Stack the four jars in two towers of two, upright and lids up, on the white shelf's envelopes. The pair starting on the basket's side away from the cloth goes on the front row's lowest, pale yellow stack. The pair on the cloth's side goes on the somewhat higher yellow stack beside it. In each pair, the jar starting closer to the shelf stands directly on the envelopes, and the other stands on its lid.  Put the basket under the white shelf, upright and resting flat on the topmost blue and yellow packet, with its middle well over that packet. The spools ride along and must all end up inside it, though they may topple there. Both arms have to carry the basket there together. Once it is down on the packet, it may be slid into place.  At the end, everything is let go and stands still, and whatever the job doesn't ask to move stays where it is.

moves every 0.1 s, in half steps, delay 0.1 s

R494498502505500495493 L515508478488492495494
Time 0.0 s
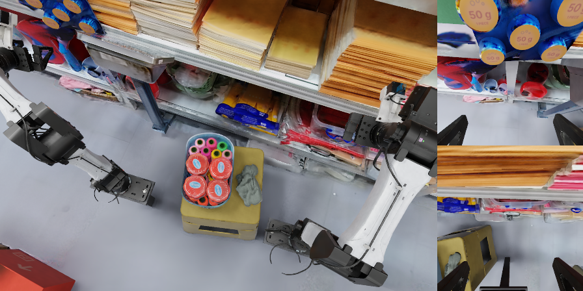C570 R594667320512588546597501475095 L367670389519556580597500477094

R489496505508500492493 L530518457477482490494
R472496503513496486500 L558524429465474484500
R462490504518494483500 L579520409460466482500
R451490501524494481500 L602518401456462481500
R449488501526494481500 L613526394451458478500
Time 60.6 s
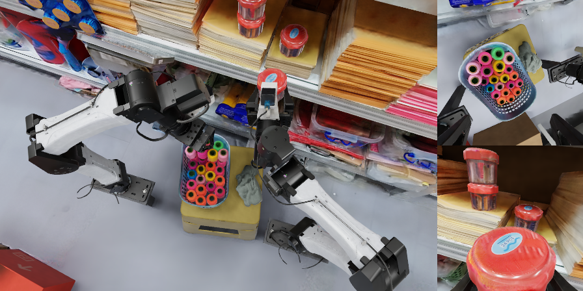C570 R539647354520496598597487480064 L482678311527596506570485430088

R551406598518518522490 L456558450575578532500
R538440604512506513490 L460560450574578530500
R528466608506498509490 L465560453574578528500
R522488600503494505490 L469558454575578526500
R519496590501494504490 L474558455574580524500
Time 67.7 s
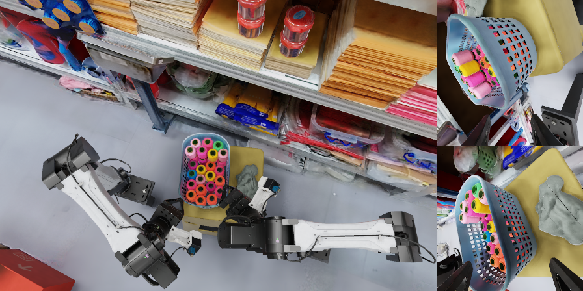C570 R511707287470566569569565468088 L469705282531572562451568446045

hold
hold
hold
R486504504501498502460 L509510504499502498500
R475506507502498506460 L518520506497504497500
R468516511502498506476 L522530515497506497500
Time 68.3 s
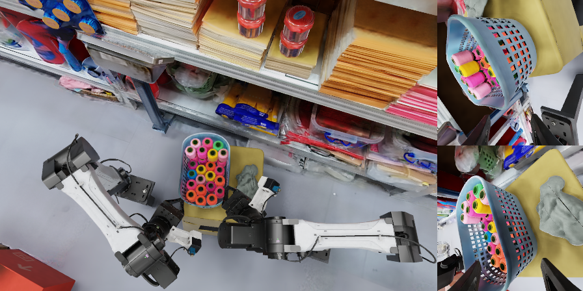C570 R510708288469565569569566469048 L470707282532573561451568445045

R464522514499500504495 L522534527
R468524512 L517528533
R471522508499498502500 L516520529501504496500
R478518504 L510510524503502495500
R484516500496498501500 L508504523
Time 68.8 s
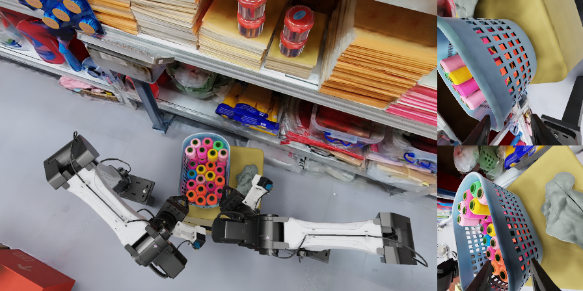C570 R507712291471564571569566469044 L472713286531573561450567445045

R487510499 L505500519
R489508497 L505498517
R491504496 L504496514
R491504496 L504494514
R491504496 L504494514
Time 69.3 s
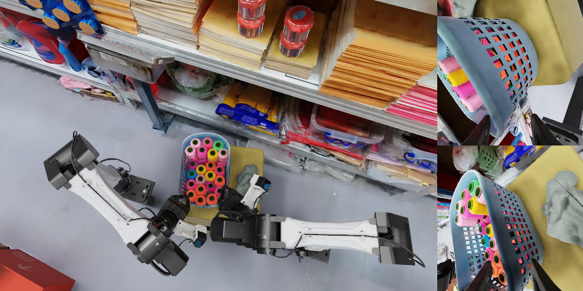C570 R507713291471564571569565469044 L472713286531573561450567445045

R491504496 L504494514
R491504496 L503496512
R493502496 L502498508
R495500497
hold
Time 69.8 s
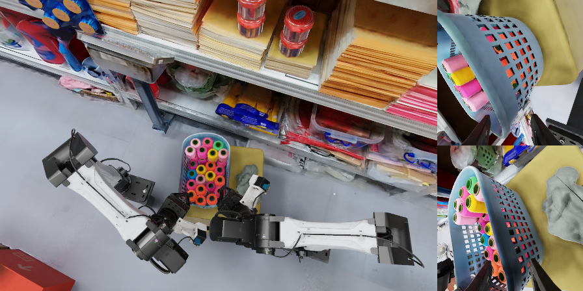C570 R506713290470566569569565468044 L473712288533572562450569447045

hold
hold
hold
R498498501500500500460 L498500501501500502460
R498498501500500500460 L498500501501500502460
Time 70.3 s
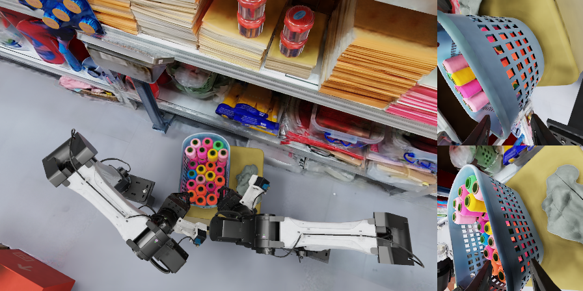C570 R506713290470566569569565468022 L473713288533572562451569447024

R500498500500500500478 L498500501500500500477
R500500500499504504485 L498502499498496499487
R500500500498506507485 L498502499498496499488
R500500500498506507485 L498502499498496499488
R502500501497506505490
R502500501497506505490 L496500501
R506496500499506502490 L494494502500496500490
R508490500 L493486504501496502490
R510478499 L491472504
